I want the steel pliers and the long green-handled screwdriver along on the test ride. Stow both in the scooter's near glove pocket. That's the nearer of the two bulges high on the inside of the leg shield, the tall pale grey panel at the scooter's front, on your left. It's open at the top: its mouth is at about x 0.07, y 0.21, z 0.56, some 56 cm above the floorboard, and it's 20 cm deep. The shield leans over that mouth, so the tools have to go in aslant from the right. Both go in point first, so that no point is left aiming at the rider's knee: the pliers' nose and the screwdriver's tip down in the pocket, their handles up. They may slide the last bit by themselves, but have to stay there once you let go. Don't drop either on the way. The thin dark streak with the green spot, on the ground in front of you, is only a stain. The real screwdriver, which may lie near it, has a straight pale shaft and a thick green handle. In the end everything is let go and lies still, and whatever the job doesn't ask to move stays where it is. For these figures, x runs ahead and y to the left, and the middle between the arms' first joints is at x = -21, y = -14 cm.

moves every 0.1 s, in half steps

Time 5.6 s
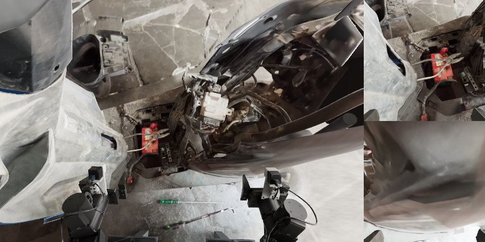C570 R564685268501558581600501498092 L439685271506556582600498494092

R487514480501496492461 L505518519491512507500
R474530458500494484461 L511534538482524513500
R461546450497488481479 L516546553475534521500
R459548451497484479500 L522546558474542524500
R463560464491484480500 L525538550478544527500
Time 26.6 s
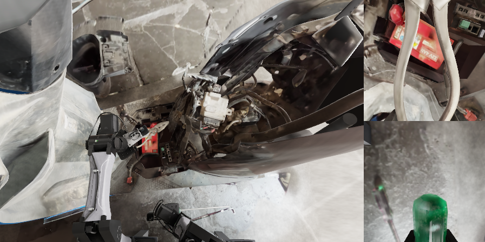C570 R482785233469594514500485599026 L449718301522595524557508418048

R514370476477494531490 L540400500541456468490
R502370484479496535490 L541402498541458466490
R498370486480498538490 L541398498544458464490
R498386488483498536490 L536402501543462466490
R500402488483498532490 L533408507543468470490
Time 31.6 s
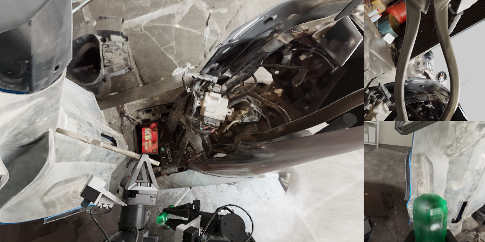C570 R486664238402510516513474596026 L475620274508483598543412481048

R500506502 L455362463537482425490
R500506502 L453370465535482424490
R500506502 L454380469531484424490
R500506502 L456392471529484425490
R500506502 L458402472527486427490
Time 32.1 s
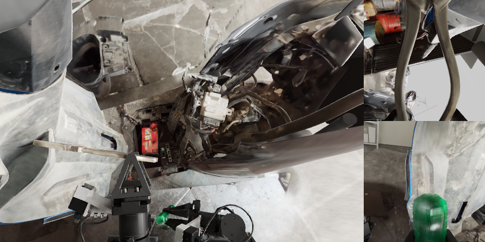C570 R486664238402510516513474596026 L474602271493472596511404472048

R500506502 L457414473525488429490
R500506502 L449424474525490429490
R500506502 L443434475525490429490
R500506502 L424448479528490433490
R500506502 L410458481531490438490
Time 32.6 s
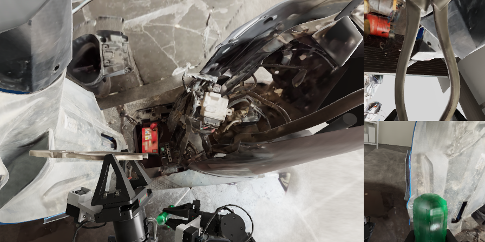C570 R486664239402510516513474596026 L468593270477468592478410463048

R500506500 L395470483536488445490
R500506500 L388476479542488450490
R500504500 L393482474547488452490
R500504500 L405478472553490455490
L419478474557490458490
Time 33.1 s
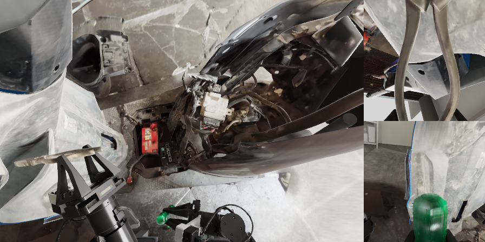C570 R486664239402510516513475596026 L448593270454463581462426445048

L427482475556488460490
L429486473556486462490
L428488469556484462490
L426498469554480462490
L427512473552476461490
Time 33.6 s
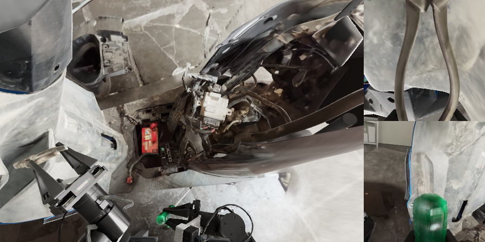C570 R486664239402511516513475596026 L435595269435458564457451424048

L429524475548474463490
L433528474546474464490
L446520472539482471490
L452516469534484477490
L458514472531486480490
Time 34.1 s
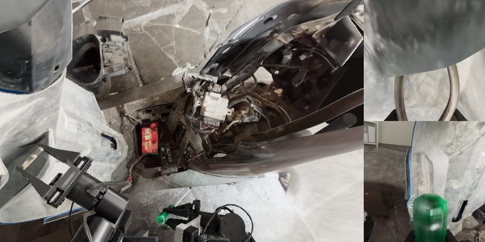C570 R486664239402511516513475596026 L425600267419463546462474411048

L463516478527486484490
L470518487522488487490
L475516490518490490490
L481510489515494496490
L482506487515494496490
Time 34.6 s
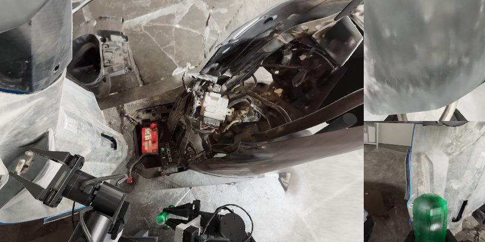C570 R486664239402511516513475596026 L421603266413467537467484407048

L481506489513492496490
L481508493513492496490
L483506493513492496490
L485498490512494500490
L490492484512496502490
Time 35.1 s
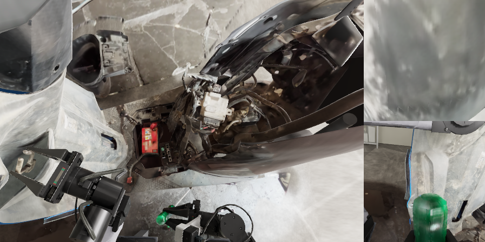C570 R486664239402511516513475596026 L418606267410471532470488405048

L490488482512498504490
L492486483512500504490
L494486485509500505490
L494486485509500505490
L496486485507500505490
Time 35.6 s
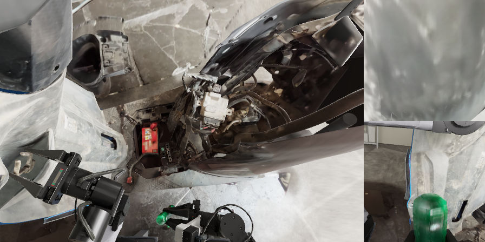C570 R486664239402511516513475596026 L417606266409471530471490405048

L498488488507500505490
L501488492505502507490
L501490492503502507490
L501494496
hold
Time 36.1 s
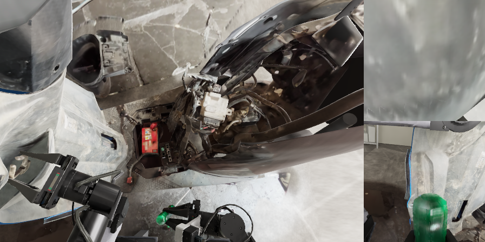C570 R486664239402511516513475596026 L417603264410468530471494405048

L501504504
L503508508
L503508508
L501504506
L501502504
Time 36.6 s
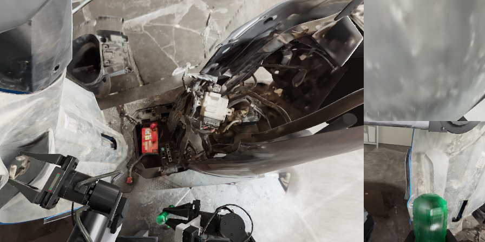C570 R486664239402511516513475596026 L417604264410467530471493405048

L501502504
L501502504
L501502504
L501502504
R504470501507498505490 L501502504498500498518
R506440501516496513490 L501502504498500498518
R508412503522496517490 L502502502498500498516
R506384501531494521490 L498504502
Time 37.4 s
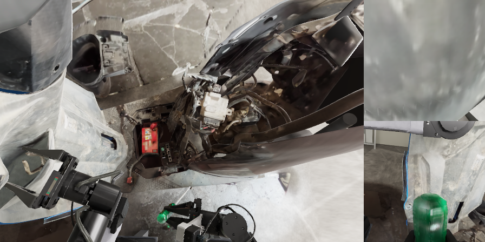C570 R487662240402509518515474595026 L417603264411466530471493405065

R505366495537490524490 L498506502
R505368493537488524490 L498506502
R505374493537488524490 L498506502
R503376494537486522490 L497508504
R503378492535486521490 L497508504
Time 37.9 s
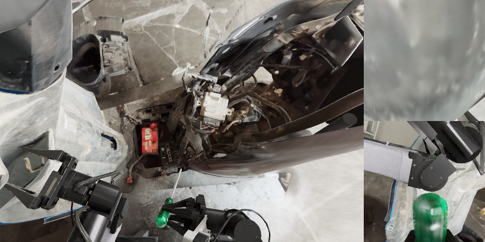C570 R487643241401495515516458589026 L417603264411466530471493405065

R503376494539486520490 L510508501
R503378492539488520490 L521508497498502500500
R503386492538488518490 L526506490
R501388494540488518490 L537504479499506508500
R500388498542488518490 L549508473496508514500
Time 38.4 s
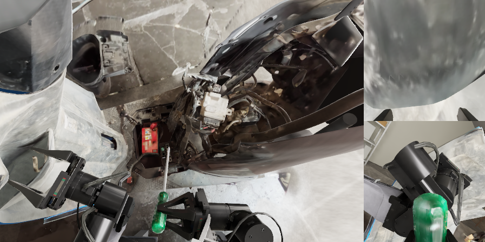C570 R486622243402481504515440578026 L422604265412467534467490406065

R500406498536490515490 L546512476494506515500
R498414500534490515490 L541498472494502529500
R498416500536488515490 L533484467496498542500
R496420501534490515490 L537476467496496554500
R498428502532490513490 L539470467497496558500
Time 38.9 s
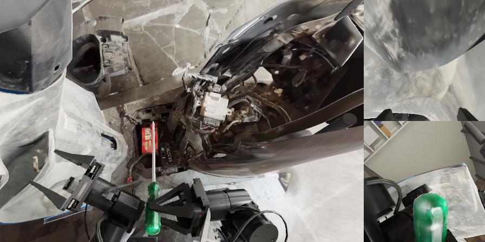C570 R484608245404473493516426565026 L431606264420455540467476408065

R501452496521494509490 L541468470499494561486
R503468492513496506490 L545468472501492563486
R505482495506498503490 L546472474501490565492
R504486499 L548476477501488565500
R504486503 L546480474503486563500
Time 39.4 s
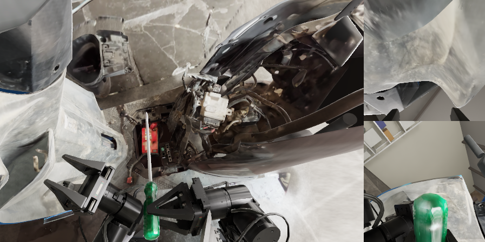C570 R484604244405472487516421559026 L438602263438433541481463409052

R503486505 L545482470505482563500
R501490506 L541488470505480563500
R501496506 L541492468505478561500
R499500506 L539496465505478561500
R499500506 L540498463507478560500
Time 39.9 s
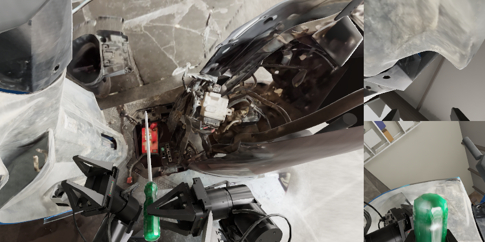C570 R484603244405471487516421559026 L446602262462416538504457410052

R499500504 L538504463507476560500
R499498504 L538508465508474558500
L535512467508472558500
L534514465508472558500
L532518464510472556500
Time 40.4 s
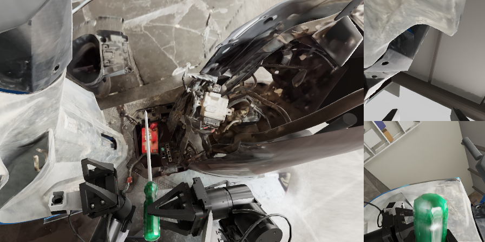C570 R484602244405471487516421559025 L451604261486407535531462413052

R499502504 L532518462510472556500
R499502504 L533520467512472556500
R499502504 L533520468512470556500
R499502504 L533520468512470556500
L533522467512470554500
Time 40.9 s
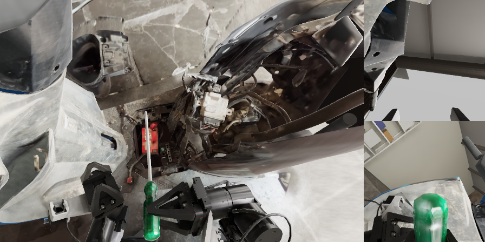C570 R484602244405471487516421559025 L456608260509406534553475419052

L533522467514470555500
L532522472512472554500
L532524478512472554500
L531526480512472554500
L533528483512472554500
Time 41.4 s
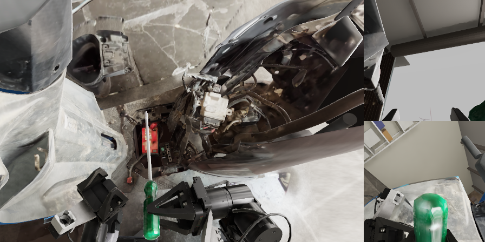C570 R484602244405471488517421560025 L461611258535412533571502429052

L533528485512472554500
L530528486512472554500
L528526488512474554500
L526524488512474554500
L526520488514476555500
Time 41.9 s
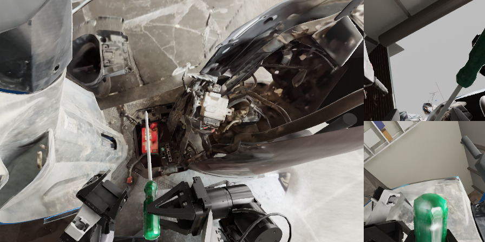C570 R484602244405471488517421560025 L466616258556425536575527440052

L525516483516478553500
L523514483517480551500
L516510484513484538500
L514510486513486538500
L514510486514486541500
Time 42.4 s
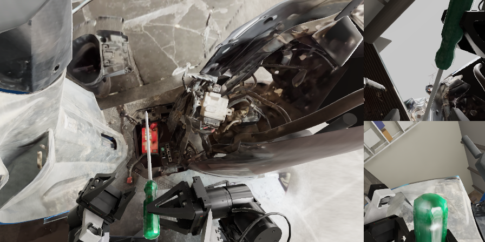C570 R484603244405471488516422560025 L470619257573443538568555451052

L510508487513488532500
L507508491510490528500
L505510495508490525500
L501502496508492517500
L499498496507494509500
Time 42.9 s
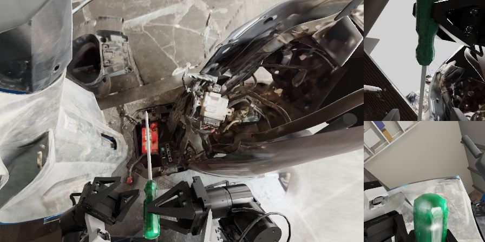C570 R484603245405471488516422560025 L472622255581456538558569456052

L496498497504494501500
L494496501502494498500
L492494501503494496500
L492492499503494496500
L492492497503496494500
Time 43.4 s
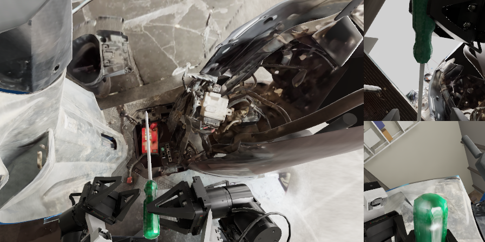C570 R484603245405471488516422560025 L472622256582457539557570457052

L495492495503498494500
L496492497
L496494499
L496496499
hold
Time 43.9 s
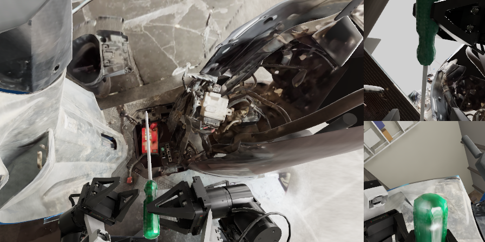C570 R484603245405471488516422560025 L472621255581456539559570458052

hold
hold
hold
hold
hold
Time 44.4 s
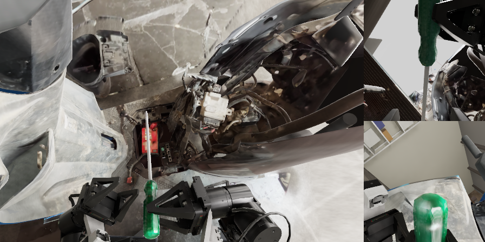C570 R484603245405471488516422560025 L471621255580455539559569459052

hold
hold
hold
hold
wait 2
L527482520
